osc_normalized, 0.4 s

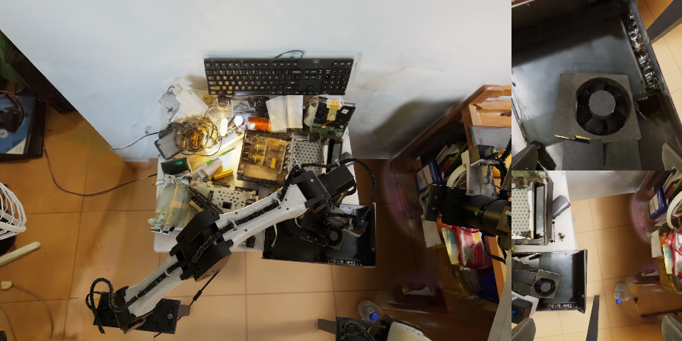R 275 -355 313, 46 2 -89, -2 -100 -3, 94. L 261 -163 76, -14 -40 -91, -94 33 0, 94. Camera 44 21 926, 39 2 -92, 10 -100 2

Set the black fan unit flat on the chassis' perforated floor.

[0.000, 0.000, 0.000, 0.000, 0.000, 0.000, -1.00, -0.023, -0.044, -0.104, 0.000, 0.000, 0.000, -1.00]
